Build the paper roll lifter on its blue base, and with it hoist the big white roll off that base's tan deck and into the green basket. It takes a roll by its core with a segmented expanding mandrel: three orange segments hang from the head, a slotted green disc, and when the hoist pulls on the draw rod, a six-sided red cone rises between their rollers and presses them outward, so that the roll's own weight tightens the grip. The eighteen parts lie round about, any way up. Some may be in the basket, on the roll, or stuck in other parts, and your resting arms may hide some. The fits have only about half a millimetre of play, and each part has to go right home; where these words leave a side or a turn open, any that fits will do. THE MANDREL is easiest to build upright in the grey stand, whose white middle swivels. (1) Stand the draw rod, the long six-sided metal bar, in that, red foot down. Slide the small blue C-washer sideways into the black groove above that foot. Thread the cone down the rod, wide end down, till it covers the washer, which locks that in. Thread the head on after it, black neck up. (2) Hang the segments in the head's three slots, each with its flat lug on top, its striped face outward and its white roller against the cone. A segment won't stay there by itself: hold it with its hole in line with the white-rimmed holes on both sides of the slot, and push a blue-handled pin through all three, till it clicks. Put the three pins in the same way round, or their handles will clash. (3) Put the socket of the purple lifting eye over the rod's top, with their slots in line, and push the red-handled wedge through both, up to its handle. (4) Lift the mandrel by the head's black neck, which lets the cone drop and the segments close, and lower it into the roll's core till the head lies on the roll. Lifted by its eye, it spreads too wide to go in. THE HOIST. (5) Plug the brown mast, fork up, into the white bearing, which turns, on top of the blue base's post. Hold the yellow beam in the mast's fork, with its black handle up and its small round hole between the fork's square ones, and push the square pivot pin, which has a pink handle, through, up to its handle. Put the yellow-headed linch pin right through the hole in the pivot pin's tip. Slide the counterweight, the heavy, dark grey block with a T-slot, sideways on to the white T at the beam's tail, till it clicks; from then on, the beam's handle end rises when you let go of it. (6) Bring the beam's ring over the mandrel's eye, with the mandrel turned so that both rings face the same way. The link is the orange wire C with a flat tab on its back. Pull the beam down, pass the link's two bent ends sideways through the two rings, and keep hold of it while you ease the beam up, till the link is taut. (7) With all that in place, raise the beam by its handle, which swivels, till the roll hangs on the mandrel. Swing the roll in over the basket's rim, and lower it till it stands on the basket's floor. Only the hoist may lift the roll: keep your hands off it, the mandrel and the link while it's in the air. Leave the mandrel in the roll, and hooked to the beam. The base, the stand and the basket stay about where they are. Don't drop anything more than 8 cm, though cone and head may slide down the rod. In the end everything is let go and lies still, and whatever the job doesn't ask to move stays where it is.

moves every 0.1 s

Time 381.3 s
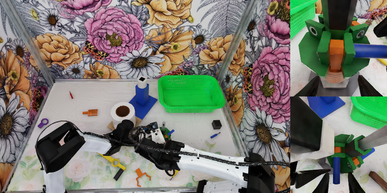C550 R523688336505571570595476518032 L519706344590541515519495402065

R504503493497499498500 L505480509507499493500
R504503493497499498500 L505478509507499492500
R504503493497499498500 L505478509507499492500
R504503493497499498500 L505479509507499492500
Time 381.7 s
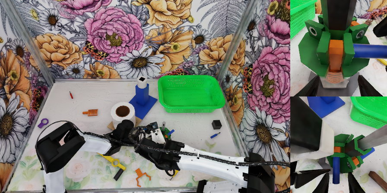C550 R523689336505571570595475518032 L519705344590540515518496402065

R504503494497500498500 L505480508507499493500
R503502495 L504483507505499494500
R501501496 L503487505504499496500
R499501497 L502490504503499497500
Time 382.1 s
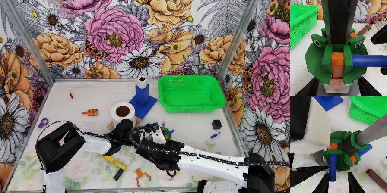C550 R525689335508572569595473517032 L520702345592536517518499402065

R498500498 L502493502
R497500499 L501495502
R497499499 L500497502
R498499499 L500498502
